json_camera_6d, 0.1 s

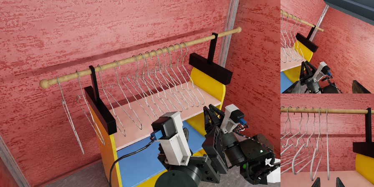R 238 52 721, -39 -84 39, 91 -27 33, 21. L 125 83 433, 46 -65 61, 71 -15 -69, 70. Camera 952, -3 -82 -57
{"right": {"position": [0.238, 0.052, 0.721], "rotation": [0.172, -0.479, -0.861, 0.906, -0.267, 0.329], "gripper": 0.021}, "left": {"position": [0.125, 0.083, 0.433], "rotation": [-0.542, -0.746, -0.387, 0.705, -0.153, -0.692], "gripper": 0.070}}

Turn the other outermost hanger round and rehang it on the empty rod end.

{"right": {"position": [0.228, 0.041, 0.730], "rotation": [0.147, -0.485, -0.862, 0.901, -0.294, 0.319], "gripper": 0.021}, "left": {"position": [0.125, 0.083, 0.433], "rotation": [-0.542, -0.746, -0.387, 0.705, -0.153, -0.692], "gripper": 0.070}}
